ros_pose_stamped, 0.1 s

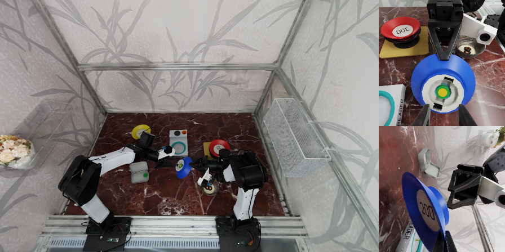R 273 -87 103, 9 99 -8, 3 8 100, 3. L 279 11 115, -7 -85 -52, -100 6 4, 32. Camera -107 -85 905, 63 1 -78, 1 -100 -1
right_pose: {position: {x: 0.2726, y: -0.0869, z: 0.1028}, orientation: {x: 0.041, y: 0.734, z: 0.678, w: 0.022}}
right_gripper: {position: 0.0034}
left_pose: {position: {x: 0.2786, y: 0.0112, z: 0.1153}, orientation: {x: 0.603, y: -0.628, z: 0.323, w: 0.370}}
left_gripper: {position: 0.0317}

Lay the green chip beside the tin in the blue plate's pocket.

right_gripper: {position: 0.0000}
left_pose: {position: {x: 0.2898, y: 0.0297, z: 0.1242}, orientation: {x: 0.696, y: -0.576, z: 0.289, w: 0.318}}
left_gripper: {position: 0.0389}
